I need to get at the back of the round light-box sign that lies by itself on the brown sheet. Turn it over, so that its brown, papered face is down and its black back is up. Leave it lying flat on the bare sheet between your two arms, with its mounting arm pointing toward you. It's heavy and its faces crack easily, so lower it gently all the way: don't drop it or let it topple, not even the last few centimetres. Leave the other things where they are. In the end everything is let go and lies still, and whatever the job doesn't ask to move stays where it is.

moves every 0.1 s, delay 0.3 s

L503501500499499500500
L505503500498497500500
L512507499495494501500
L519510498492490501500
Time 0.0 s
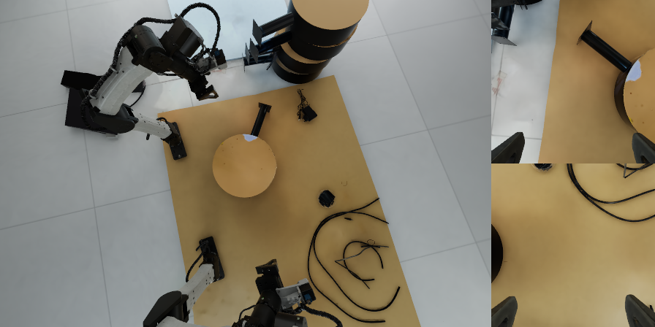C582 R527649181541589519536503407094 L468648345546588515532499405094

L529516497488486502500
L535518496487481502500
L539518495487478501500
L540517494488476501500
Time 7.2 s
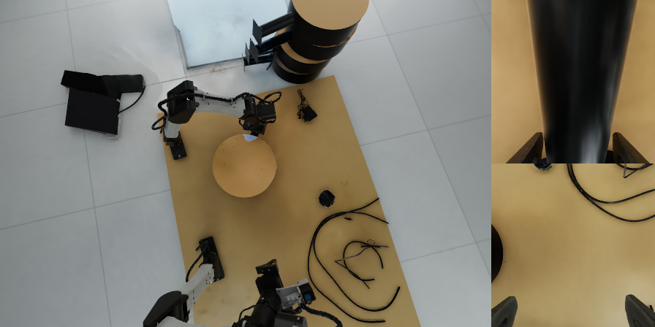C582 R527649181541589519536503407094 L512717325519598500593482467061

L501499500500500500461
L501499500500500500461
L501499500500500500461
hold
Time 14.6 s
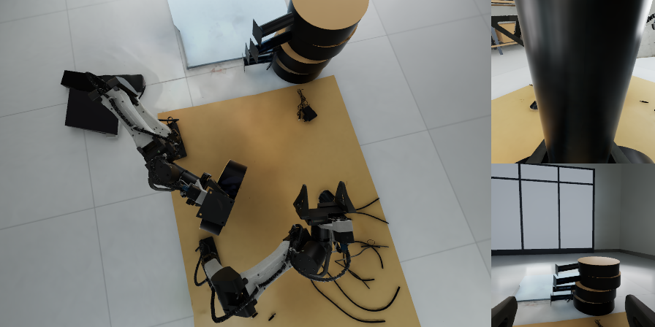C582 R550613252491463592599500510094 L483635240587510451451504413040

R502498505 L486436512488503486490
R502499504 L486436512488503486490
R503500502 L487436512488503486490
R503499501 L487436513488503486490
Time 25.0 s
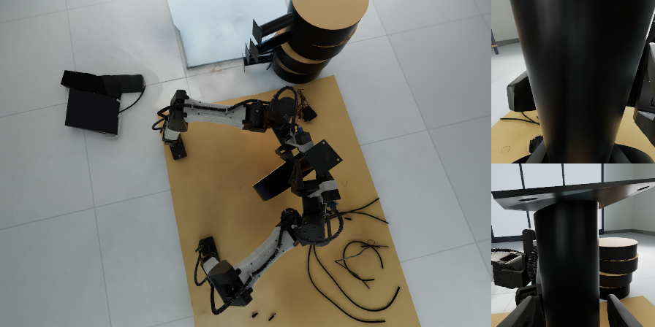C582 R544622271485477596598506517063 L547636266549505413413499451040

R499485501504502496500 L500505501
R499485500504502495500 L500505501
R498487500503501496493 L501504501
R498491500502501497493 L501504501
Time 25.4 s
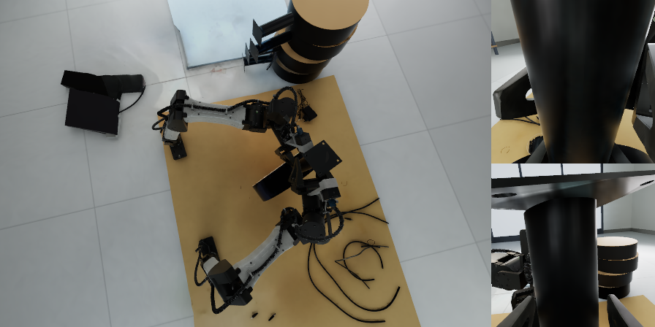C582 R544621272486478596598507516063 L546636266549505413413500451040

R499495500 L501504501
R499497500 L501504501
R499498499 L501504501
R499498499 L501504502
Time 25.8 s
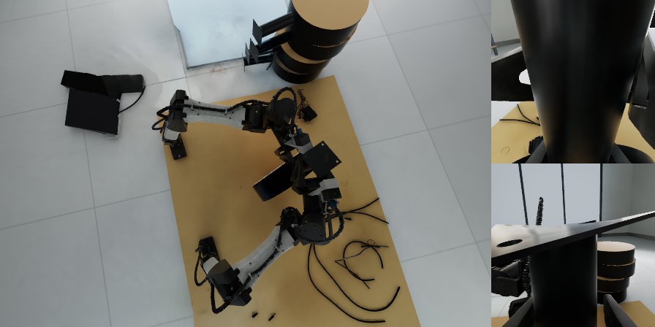C582 R544618272486476596599503515057 L546636266548505413413500452040

L502504502
R499498499 L502504502
L502504502
L502504502
L502504502
R499499499501500499460 L502503502
R499499499501500499460 L501503502
R501499499501501500462 L501503501
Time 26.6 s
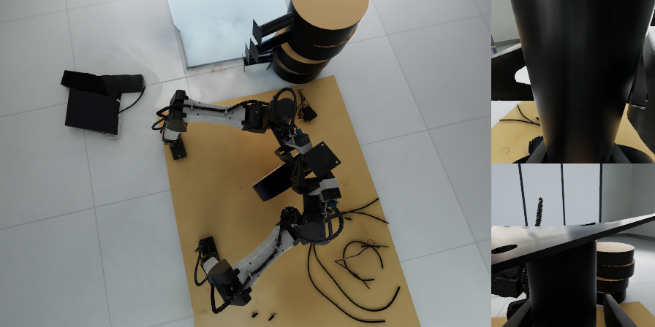C582 R544618272487476596599503515057 L546636266548505413412500452040

R502499499500501501461 L501503501
R502499499500501501461 L501503501
R502499499 L501503501
L501503501
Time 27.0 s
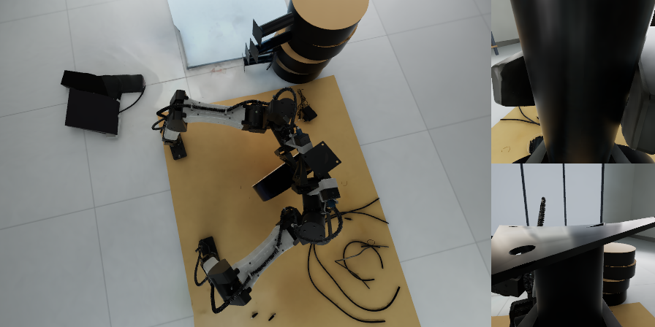C582 R543618272485476596599502515040 L546636266549505413413500451040

L500503501
L500503501
L501503501
L501503501
L501503501
L500503501
L501503501500501501527
L501503501500501501527
L500503501499500502524
R498499500 L498503496496502507500
R495499500 L496503492495503508500
R494499500500497498490 L496503492495503508500
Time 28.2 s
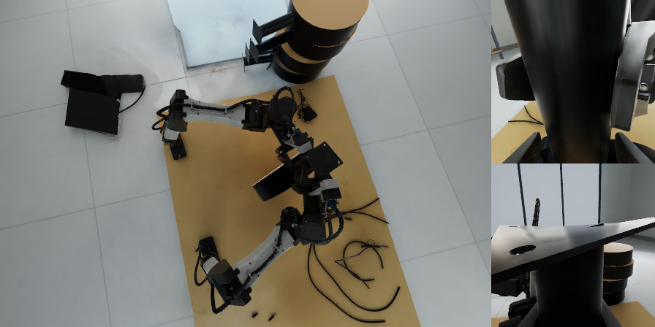C582 R544618272488475596599503513040 L547636268551505414414507450065

R494499500 L494502500496502508500
R495499500 L492502505496502506500
R495500500 L486501519497502505500
R495500500 L479497529498502503500
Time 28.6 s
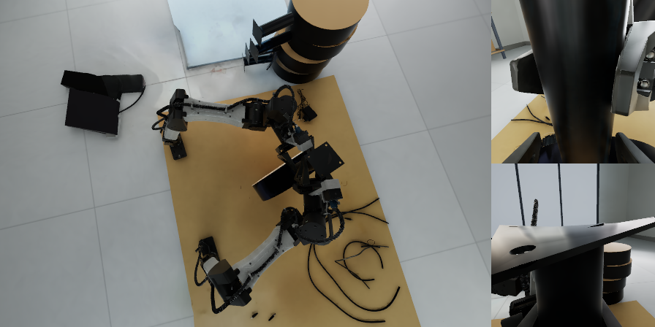C582 R545618272489475596599503513040 L547636268551505414414506449065

R495500500 L480486528
R494501502 L478478532498503497500
R493502504 L477479531498504497500
R494502504499499498490 L478486527498505498500
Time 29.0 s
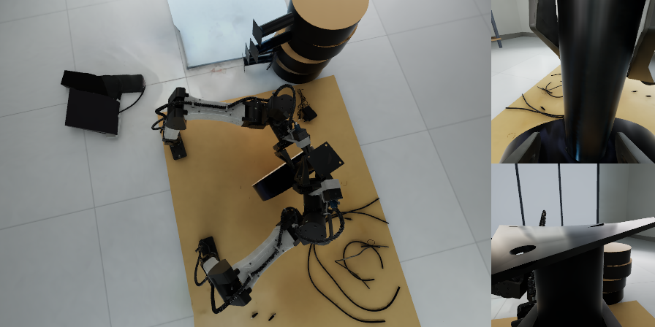C582 R545618272489475596599503513040 L546642272551508414414499449065

R490503511497499497490 L482491531499504499517
R485504518495499496490 L485492535499504499517
R485505519495499496490 L486492526499504499508
R479507527492500494490 L490493529499505499512
